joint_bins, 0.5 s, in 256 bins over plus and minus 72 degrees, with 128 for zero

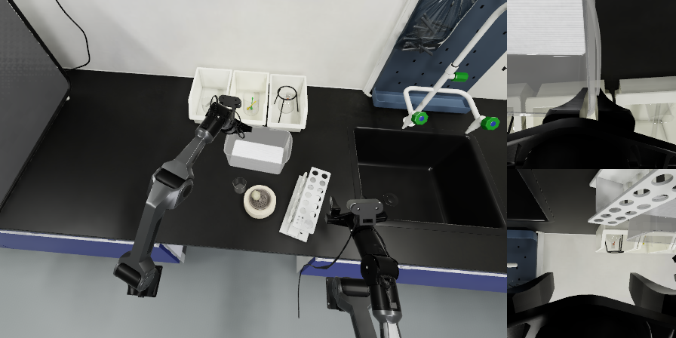R joints 0 33 -24 15 22 -17, 227 -289 207, 92 9 -38, -10 100 0, 84. L joints -24 141 -136 7 66 -19, 546 92 101, 52 -9 -85, 14 99 -2, 7. Camera -98 -20 922, 50 2 -87, 6 -100 2

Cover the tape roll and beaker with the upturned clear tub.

128 128 128 127 128 129 254 128 128 128 128 128 128 0
